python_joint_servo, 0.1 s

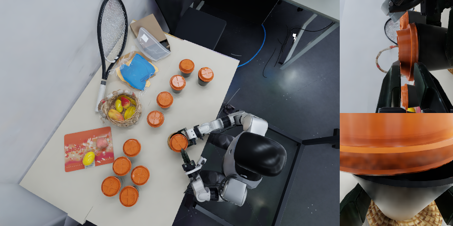R joints -16 -24 36 -12 21 7 6, 272 29 37, 66 73 -19, 74 -68 -3, 68. L joints 5 4 25 -25 61 -63 -19, 231 63 105, 73 -69 1, 0 -1 -100, 14. Camera 277 126 955, 11 -24 -96, -91 -41 0
right.servo_j([-0.272, -0.419, 0.632, -0.207, 0.374, 0.130, 0.107])
right.gripper.move(0.068)
left.servo_j([0.090, 0.071, 0.428, -0.445, 1.070, -1.106, -0.324])
left.gripper.move(0.014)

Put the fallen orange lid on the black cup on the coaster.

right.servo_j([-0.275, -0.421, 0.631, -0.222, 0.381, 0.153, 0.092])
right.gripper.move(0.059)
left.servo_j([0.064, 0.071, 0.409, -0.456, 1.054, -1.094, -0.343])
left.gripper.move(0.000)
